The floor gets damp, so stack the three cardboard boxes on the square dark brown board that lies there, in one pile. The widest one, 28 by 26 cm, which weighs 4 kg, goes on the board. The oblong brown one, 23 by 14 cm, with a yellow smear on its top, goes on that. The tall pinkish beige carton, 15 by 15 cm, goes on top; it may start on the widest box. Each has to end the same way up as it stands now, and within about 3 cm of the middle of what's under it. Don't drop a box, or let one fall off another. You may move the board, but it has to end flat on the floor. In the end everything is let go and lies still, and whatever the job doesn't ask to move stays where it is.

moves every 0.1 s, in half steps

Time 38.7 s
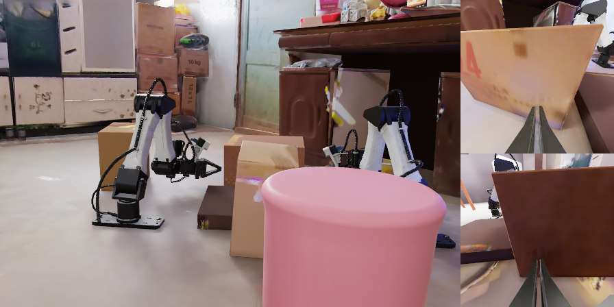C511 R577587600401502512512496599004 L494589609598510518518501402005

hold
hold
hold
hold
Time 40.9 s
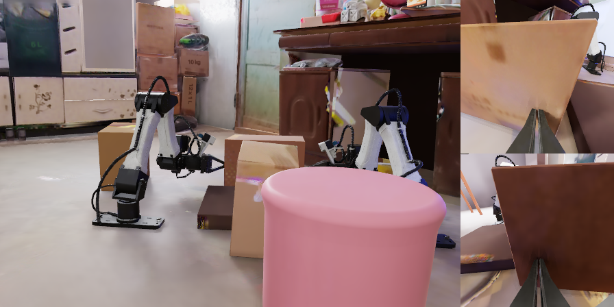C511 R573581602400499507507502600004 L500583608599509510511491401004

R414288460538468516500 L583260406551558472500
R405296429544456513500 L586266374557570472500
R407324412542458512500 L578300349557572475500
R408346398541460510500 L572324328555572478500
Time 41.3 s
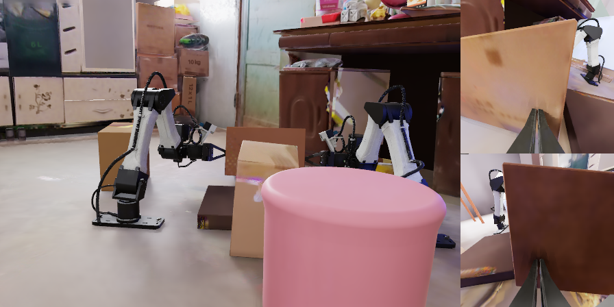C511 R574573606400498509508511599004 L501573612599508511512483402003

R407356389545462511500 L568340317558572478500
R408364382548464511500 L563352311559572476500
R406368378552464512500 L560364311560570474500
R500500500500500500500 L500500500500500500500
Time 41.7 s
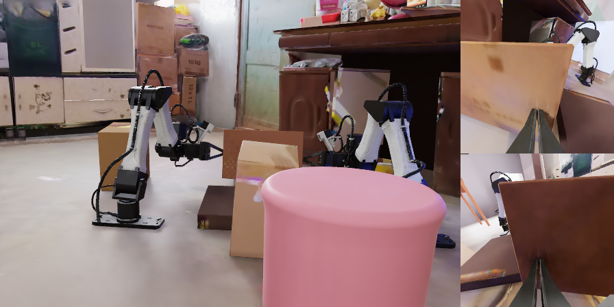C511 R572573601400498505504518598004 L498574608599509509511477403004

R500500500500500500500 L500500500500500500500
R494488513 L506486505507502498500
R489488507 L514482509510504498500
R512490505 L492490506507502498500
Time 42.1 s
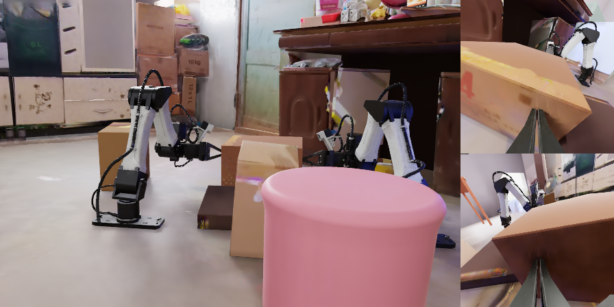C511 R572572602400498503503517598004 L498573609599509508510477403004

R533494498 L472490508505502497500
R527494496 L473498501
R521494497 L480500502
R506494492 L495500496
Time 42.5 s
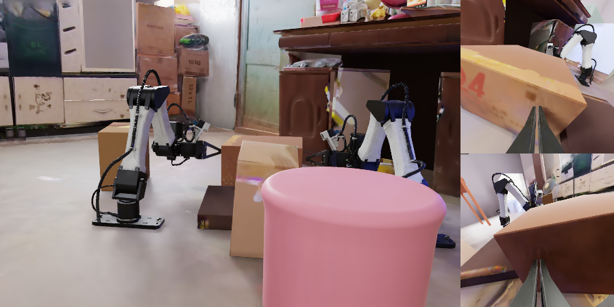C511 R575572603400498505505517598004 L495572610599508508510477403004

R499494489 L501500493
R499494489 L502500494
R500494490 L502502494
R499496492 L501502496
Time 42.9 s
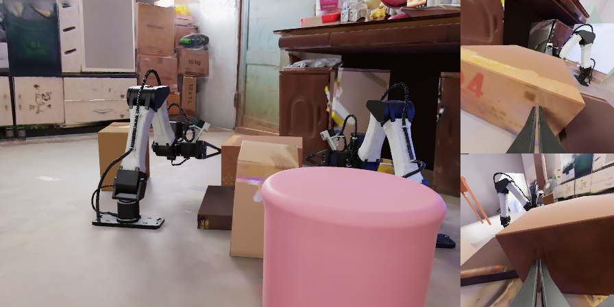C511 R575572602400498504504515599004 L495572610599508508509478403004

R499498492 L501502496
R501500493 L501502496
R499500494 L501504496
L500504497
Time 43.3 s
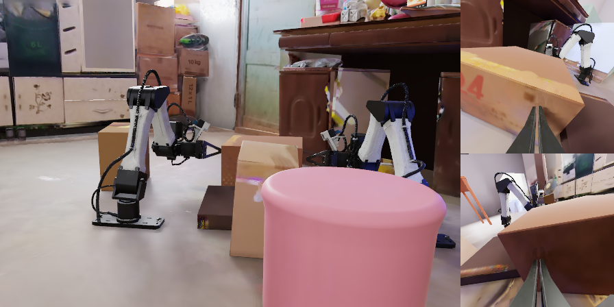C511 R575572601400498504503516599004 L495571610599507508509479403004

L500504497
L500504497
R500496500
R500496500
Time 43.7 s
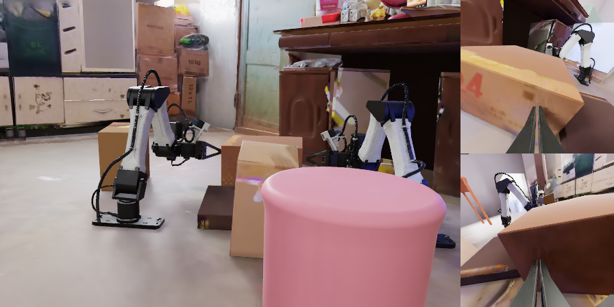C511 R575572601400498504503516599004 L495572609599508508509479403004

R500496500
R500496500
hold
hold
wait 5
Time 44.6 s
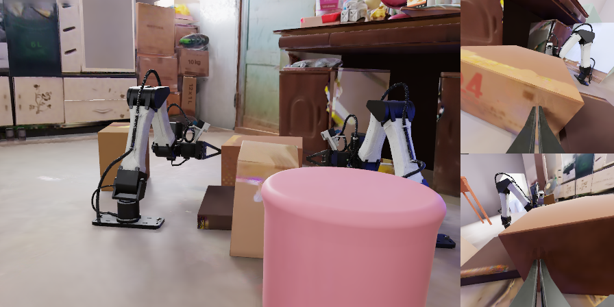C511 R575571601400497504503516599004 L495572609599508508509479403004

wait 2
R504524495510502498500 L486522501509494502500
R509546492518502497500 L473544504516490503500
R499564492527502496500 L479566501526486506500
R491574495531502494500 L486578504536482509500
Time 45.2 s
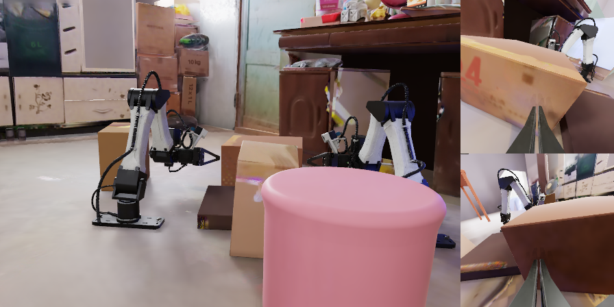C511 R575574599400498504504508600004 L492580607599509510512481403004

R484584497531502494500 L502568504542482509500
R480590496526502493500 L512556507545484509500
R484572500518502497500 L511530512537488505500
R490552502513504497500 L511508512530492504500
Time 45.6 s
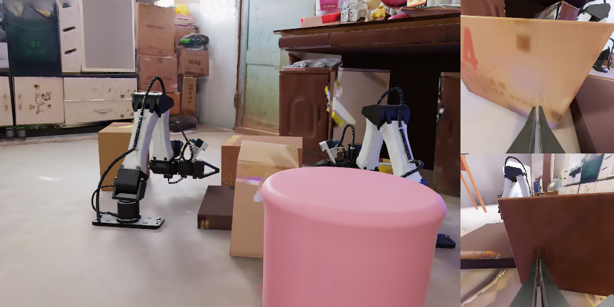C511 R573582598400500502502497600004 L493590607598512517518493402004

R498536506507506498500 L505494512523494501500
R499530507504506498500 L505492509517494501500
R499530507 L505494507514496501500
R499530507 L505496507512496502500
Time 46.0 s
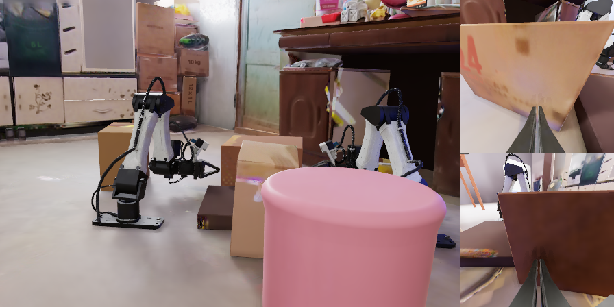C511 R573583598400500503503493600004 L493590608597511520520498402004

R501528506 L505496504507498501500
R500522503 L503496503
R499510502
hold
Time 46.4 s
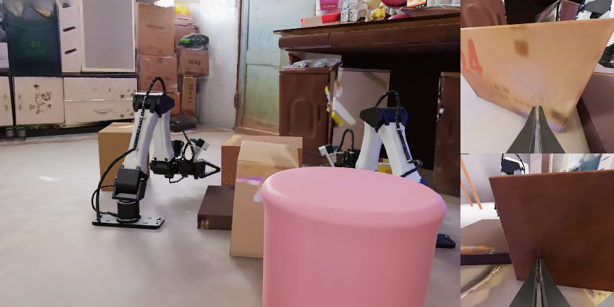C511 R573586599400500505505494600004 L493589608597511521521501402004

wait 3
R493504496 L510498498
R484506494496498499500 L525498495
R477506494 L533498491500502500500
R475506495 L535498492500504500500
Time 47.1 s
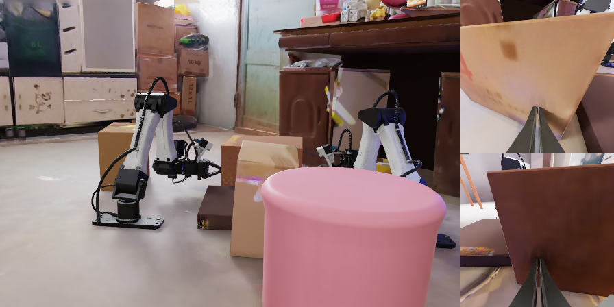C511 R571586598400501504504494600004 L497589606598511519519502402004

R477504499496498499500 L532498490500504500500
R468504497 L533496488498506499500
R445500494497494500500 L556494463500520497500
R424498489500492500500 L579490439500532497500
R418496489500492500500 L585490435501532496500
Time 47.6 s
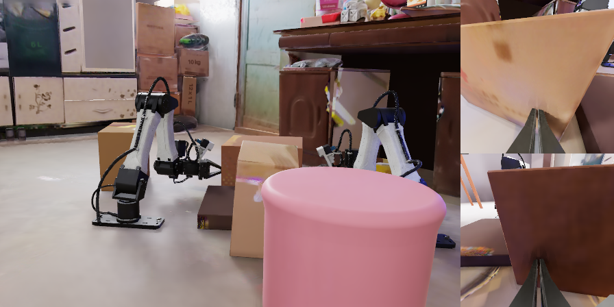C511 R571586598400500504504493600004 L498589606598511518518502402004

R404482488504490501500 L598474423508542494500
R389468483513488503500 L610458404516552490500
R391468485513488503500 L606458406516552490500
R393470484512488502500 L603460406516550490500
R395470486512488502500 L601460407513550490500
R391448485522486505500 L601436400527556486500
R392448483522486505500 L600436398527556486500
R395448483522486505500 L597438399527556486500
R396448484522486505500 L594438399527556486500
R398450483522486505500 L591438399527556486500
R399450484522486505500 L589438399527556486500
R402450484522486505500 L586438400527556486500
R402450484522486505500 L584438398527556486500
R405450483522486505500 L581438399527556486500
R406448485522486505500 L579438399527556486500
R402428484532484508500 L582414391538562482500
R403428482532484508500 L579414392538562482500
R406428482532484508500 L577414392538562482500
R408428483532484508500 L575416391538562482500
R409428482532484508500 L572416391538562482500
R410428483532484508500 L572414391538562482500
R413428483532484508500 L571414393538562482500
R413428483532484508500 L569416391538562482500
R416428482532484508500 L569416391538562482500
R416428482532484508500 L569416391538562482500
R419428482532484508500 L569414391538562482500
R419430482532484508500 L569416391538562482500
R422428482532484508500 L569416391538562482500
R422428482532484508500 L569414391538562482500
R500500500500500500500 L500500500500500500500
hold
R495498496 L504498495
R494498495 L505496494
R511502493 L487500497
R526506490 L472504500
R526504490 L472504500
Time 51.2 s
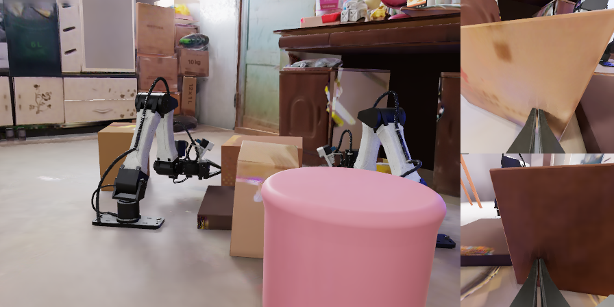C511 R571587597400500505505492600004 L497589606598511519518503402004

R519502493 L477506496
R514500496 L487506494
R508498494 L491506492
R508500494 L491506492
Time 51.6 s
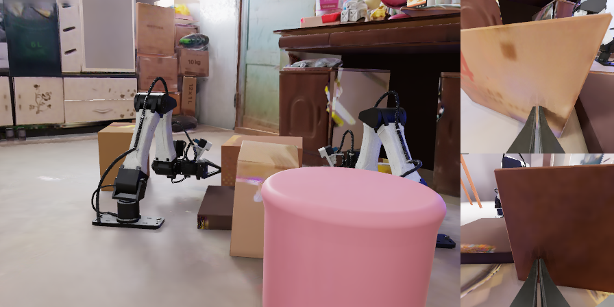C511 R573587597400500505505492600004 L496589606598511518518504402004

R507500495 L491506492
R505500497 L491506495
L494504498
L497504497
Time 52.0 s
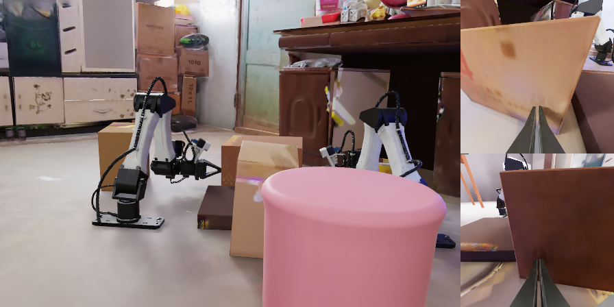C511 R573587596400500503503492600004 L495589606598510517517504401004

L498504499
hold
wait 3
R490506502496504499500 L507504504497494500500
R481510505493506496500 L513508506496492502500
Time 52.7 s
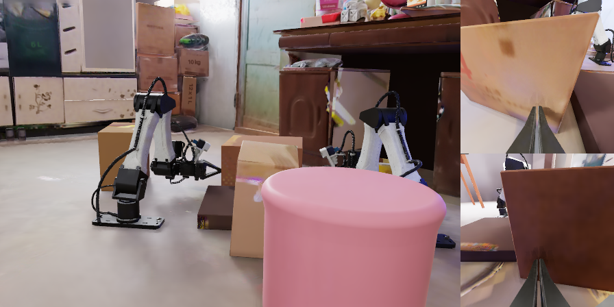C511 R573587596400500503503492600004 L495590605598510517516503401004

R478512505493506496500 L517508504496492502500
R476512506493506496500 L519504505497492503500
R473506504494504498500 L525500495499500502500
R475504502494502498500 L527498486497504500500
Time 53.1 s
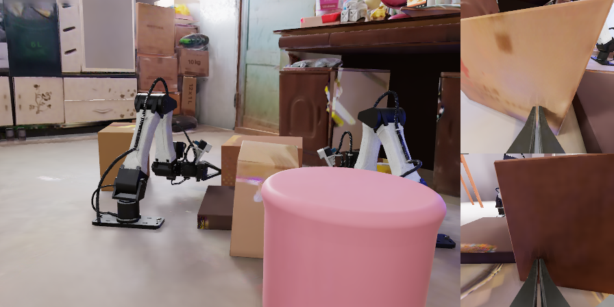C511 R571588596400501504503493600004 L496591605598511517517503402004

R459498497497498497500 L544492456498520499500
R444494490498494499500 L562488429498536496500
R435474490509492502500 L565468421509542492500
R426456488517490504500 L572448409520550488500
R422430487530488507500 L576420405535554482500
R419404488545486511500 L580394400549560478500
R416382488548486514500 L581370399554562475500
R415358489551486516500 L585346397560564472500
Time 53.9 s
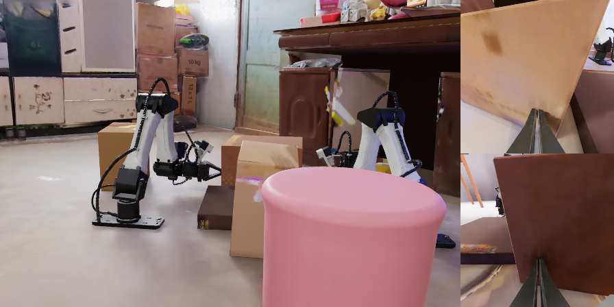C511 R571588596400501503503493600004 L497591604598511516516502401004

R417338494546486517500 L586324402554562472500
R418318499540486518500 L588302409550560471500
R418302505534486518500 L589284418544558472500
R421288510532486518500 L591266425543556470500
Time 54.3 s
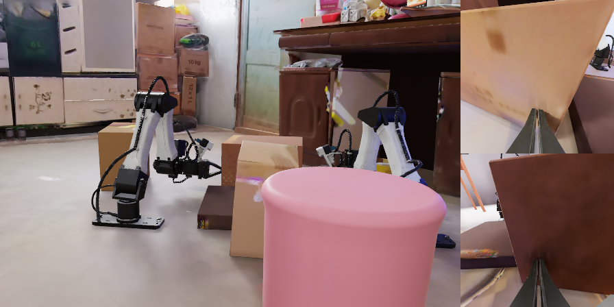C511 R571585597400500503503501600004 L498588605598512516516494402004

R416288501534482518500 L594266414545562470500
R412294490537480518500 L596270403550566471500
R410308474543476514500 L595282389557570472500
R407318462547470515500 L593290375560574472500
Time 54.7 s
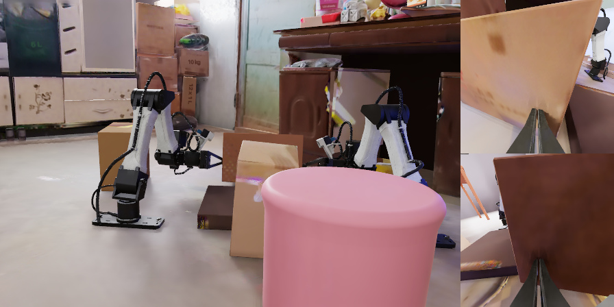C511 R571578600400499503503510599004 L498580608598511516517484403003

R406324448551468514500 L591294365565578471500
R405324439555464515500 L592294355568582471500
R406328435554466513500 L589298348565582471500
R406330432551466514500 L587302341563584471500
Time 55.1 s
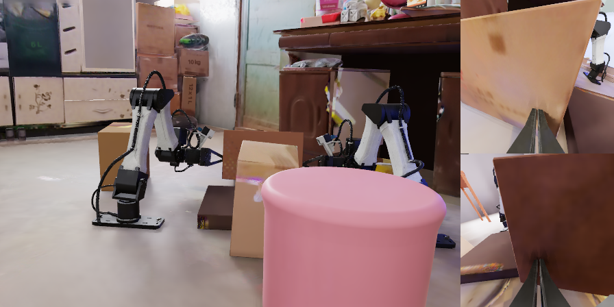C511 R572577601400499503502514599004 L499579609598512516518481403003

R406336425551468514500 L584310333563584471500
R407342421551468514500 L582318326563584471500
R407348418551470514500 L578326321564584470500
R408352413553470515500 L575334315564584470500
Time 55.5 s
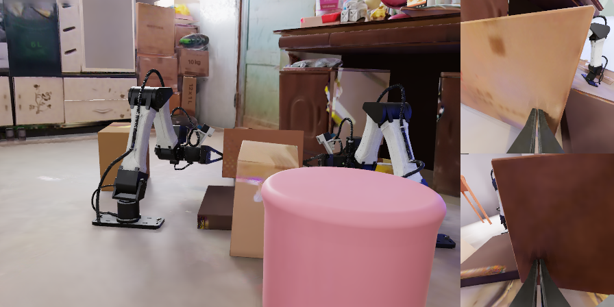C511 R572575601400499504503518598004 L498577608598512515517478404003

R408356413554470513500 L575340313564582470500
R408352413558470514500 L572340316565582471500
R500500500500500500500 L500500500500500500500
R500500500500500500500 L500500500500500500500
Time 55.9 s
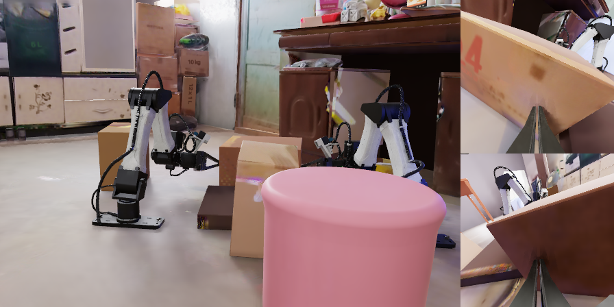C511 R570579597400500500500524597004 L495583607598515516520470407004

R496488502 L513472487508506496500
R496490502 L509470492510504498500
R496488502 L508470494510504498500
R496488502 L508470494510504498500
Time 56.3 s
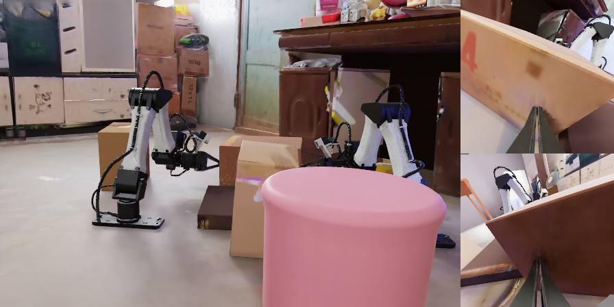C511 R570579597400500500500524597004 L495583606598515515519470407004

R508502499 L498482496508504496500
R521516497506502499500 L486492499508502496500
R519534490521504497500 L481506497526500500500
R513548485535506495500 L480520496541500503500
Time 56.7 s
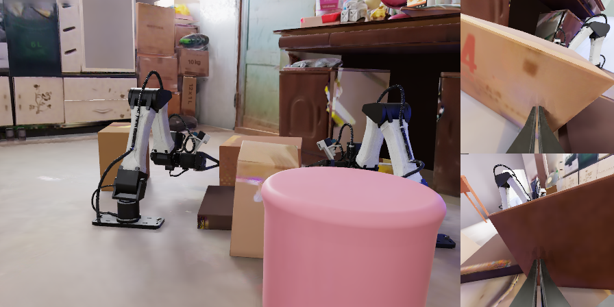C511 R572581596400500502502519598004 L494583606598514515518475405004

R500556482545506493500 L483532496556498505500
R496558483553508492500 L485540496566498505500
R494538492542506493500 L491530498551498504500
R494518501531506497500 L493510505537498502500
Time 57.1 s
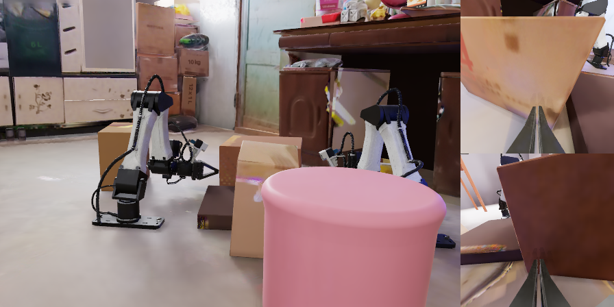C511 R573589592400503504504501600004 L492590603598513517518497402004

R496502507520506498500 L497492510526498500500
R495500506511504499500 L497492510516496500500
R495502506506504499500 L497496510510496500500
R496502505 L497496510507496501500
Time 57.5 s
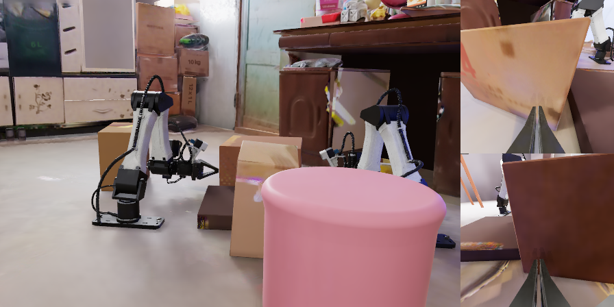C511 R573588592400503505505494600004 L492589604598511518517505402004

R495502503 L498498509
R496502502 L499500507
L499500507
L501500506
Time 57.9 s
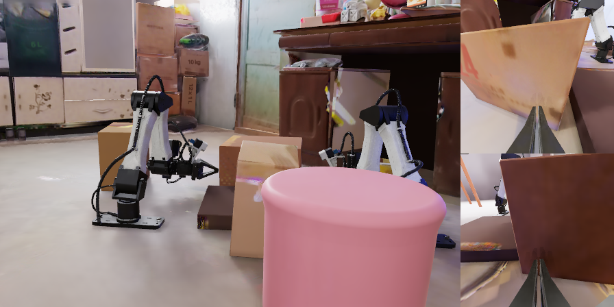C511 R573589593400503506506494600004 L492589604598511519518506402004

L499500504
hold
hold
hold
R489504501496498499500 L510510500496500499500
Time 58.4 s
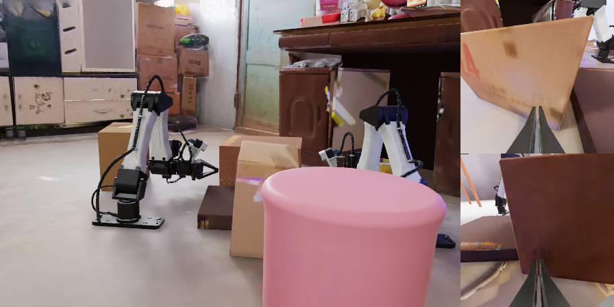C511 R572589593400503506506494600004 L492589605597511520519506402004

R477510502494498498500 L520520501492498501500
R473510504494498498500 L524524499490500500500
R475508505494498498500 L527520496490502500500
R481500510 L531506487494508498500
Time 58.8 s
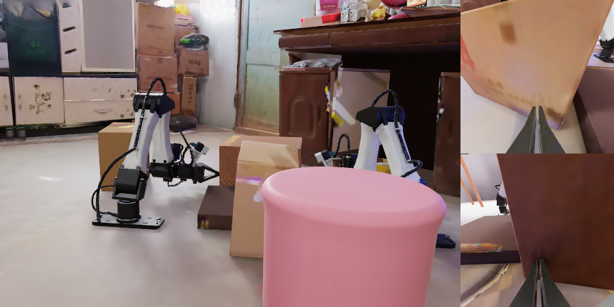C511 R569591591400504504504496600004 L493593605597513521520503402004

R484494513500500500500 L532496480497512497500
R468486510504498501500 L548490451497528495500
R449482505509494502500 L562486422498544493500
R445456507522492505500 L561462423510546488500
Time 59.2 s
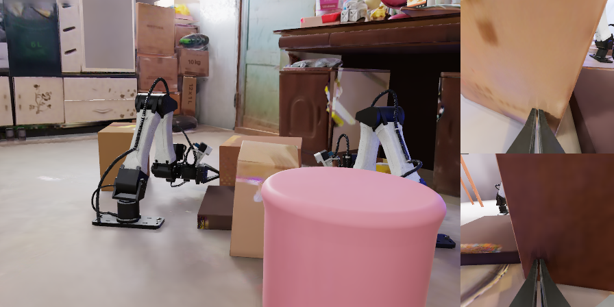C511 R568591591400504504504496600004 L496593602598513517517503402004

R441432506535490508500 L561436423524550484500
R438406506547488513500 L565412419539556481500
R434380505560486516500 L569386414554560475500
R434358508558486517500 L570364415553560474500
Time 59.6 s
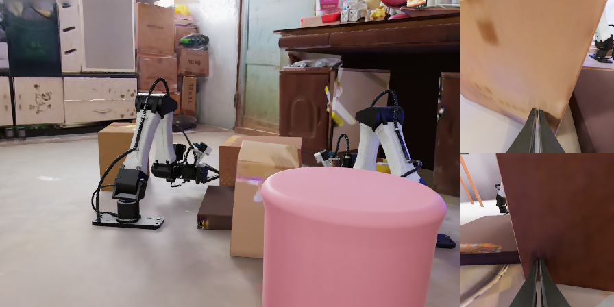C511 R568591591400504504504496600004 L496593602598512517517503401004

R434334510556486520500 L572340417553558471500
R436316515549486520500 L574320423547556471500
R437298520543486520500 L577300429543554470500
R437286520540486520500 L579284433541556472500
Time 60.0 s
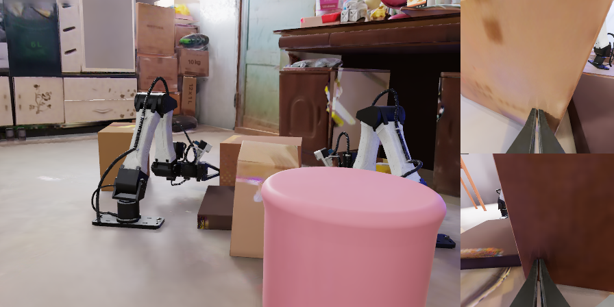C511 R569588592400502502503503600003 L496590603598512517518494402004

R437282520537486521500 L582276433540556471500
R436300515543488520500 L581296427546556473500
R432324506548488517500 L579320417552556475500
R432346498550490515500 L577344408555556478500
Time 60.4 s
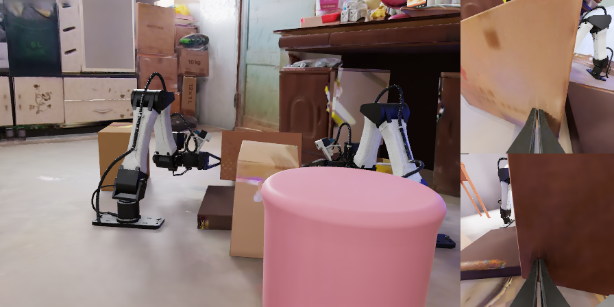C511 R569580596400500502502508600003 L497581607598509518519489402004

R431356492553490515500 L575354404555558478500
R431358492553490515500 L574354401555558478500
R431358492553490515500 L574354401555558478500
R431358492553490515500 L573354402558558478500
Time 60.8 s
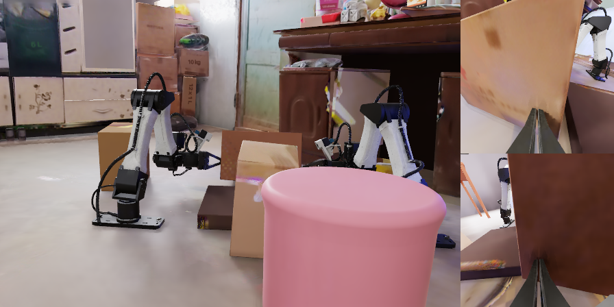C511 R569579596400500502502508600003 L497581607598509518519488403004

R431358492553490515500 L573354402558558478500
R425354490555488515500 L579358392558562478500
R418350489555488515500 L585362381555566478500
R416344485554484516500 L588358375553570479500
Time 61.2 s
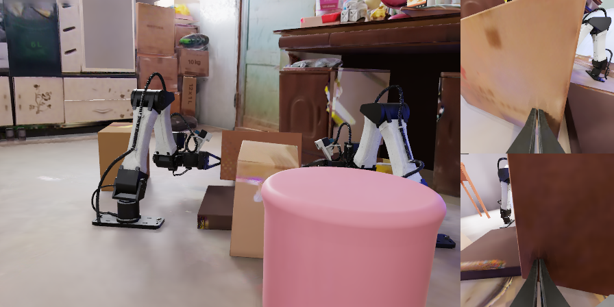C511 R569579596400500502502508600003 L497581607598509518519487403004

R414338481551482516500 L591352368552574478500
R413334477551478516500 L591348365549576478500
R413332470551476516500 L589342361549578478500
R411332463553474515500 L590342357552582478500
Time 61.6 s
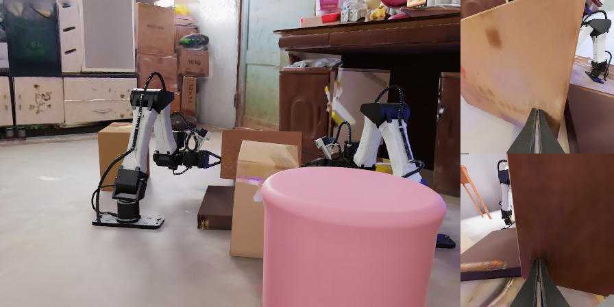C511 R569578597400499501501511599003 L497580608598509518519485403003

R411332457553472515500 L590340351552584478500
R410332452554470516500 L589338345553586477500
R408330445555466515500 L589338340555588478500
R409332440554466516500 L590338335555590478500
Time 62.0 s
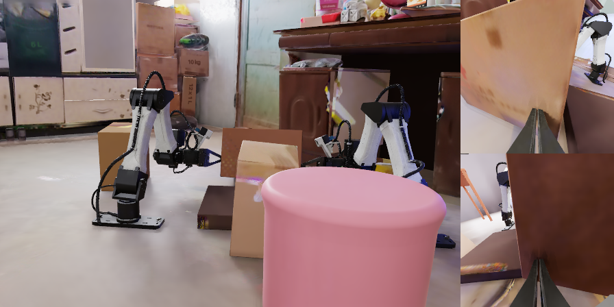C511 R570577597400499501501513599003 L497578608598510518519483403003

R410334439554466516500 L588338331553590477500
R410338436554468516500 L586342327553590477500
R411342434555468515500 L584348320552592478500
R411344434557468516500 L584348320553592477500
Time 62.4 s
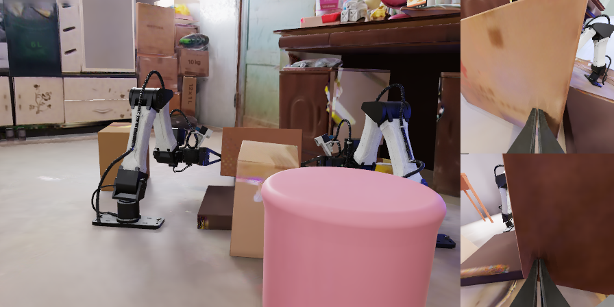C511 R570576598400499501501517598004 L497578609598510518520480404003

R411344434560468516500 L584348320556592476500
R413346433560468516500 L586352322556592476500
R413346433561468517500 L584352320557592475500
R413346433561468517500 L584352320557592475500
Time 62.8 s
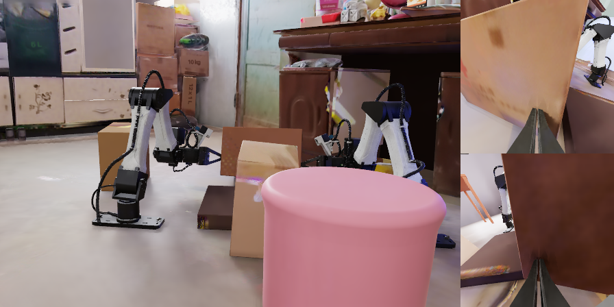C511 R569576598400499502501518598004 L497577609598510519520479404003

R413346433563468515500 L584352320559592476500
R413348433563468515500 L584352320559592476500
R413348433563468515500 L585352319559592476500
R411350432563468515500 L584354317559594476500
R412350430563468515500 L582356313559594476500
R412350427560470516500 L582358311559594476500
R413352426560470516500 L580360309559594476500
R413352426560470516500 L578362305556594476500
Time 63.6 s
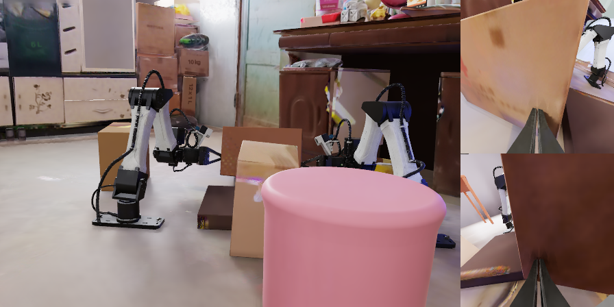C511 R569576598400499502502519598004 L497577609598510519521478405003

R413354423560470516500 L578362302556596476500
R413354423560470516500 L578364300556596476500
R415354424560470516500 L578364300557598475500
R415352424561470517500 L576364298557598475500
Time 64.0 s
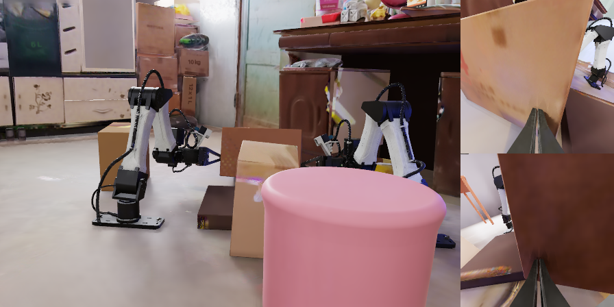C511 R569577597400500502502520598004 L497577608597510520522477405003

R416352425561470517500 L576364298559598476500
R418352424561470517500 L576366298560598477500
R418352424561470517500 L575368297560600477500
R416350425564470517500 L575368297559600476500
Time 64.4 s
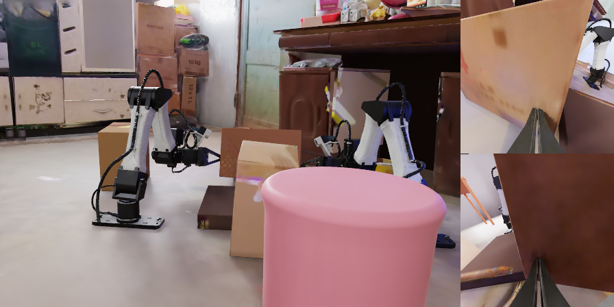C511 R569577596400500502502522597004 L496577606597510520522476405003

R418350427564470517500 L575370297559600476500
R418348427566470518500 L575370297560600474500
R418348427566470518500 L575370297559600476500
R418348427566470518500 L573372299560600477500
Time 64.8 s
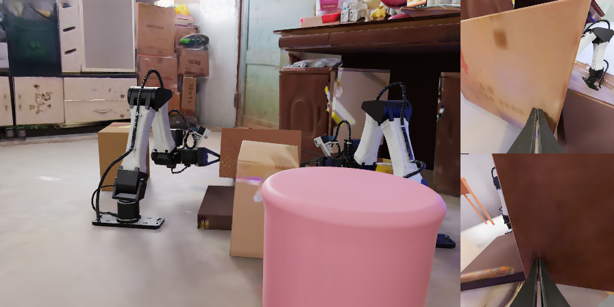C511 R568577595400500502502523597004 L496577605598509520522476405003

R418348427566470518500 L572374297560600477500
R419348428566470518500 L572374297560600477500
R419346428566470518500 L572374294559600479500
R419346428567470519500 L570376296559600479500
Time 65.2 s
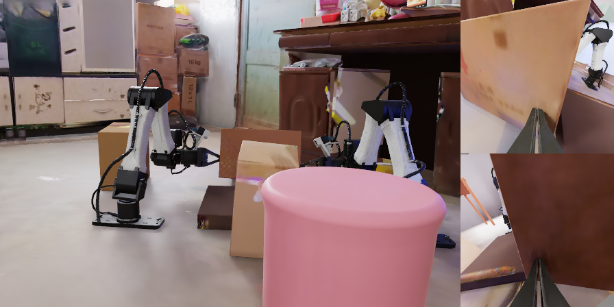C511 R568577594400500502502524597004 L496577604598509520522476405003

R419346428567472519500 L570376296559602479500
R419346428567472519500 L570378296559602479500
R419344428567472519500 L570378296559602479500
R419344428567470519500 L570378296561602480500
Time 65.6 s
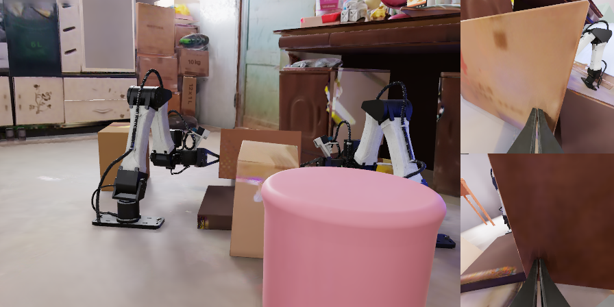C511 R568577593400500503503525597004 L495577603598508520521475406003

R419344428570470519500 L568378296561602480500
R419344428570470519500 L568380296559602479500
R419344428569470521500 L568382296559602479500
R419346428569470521500 L566384295559602479500
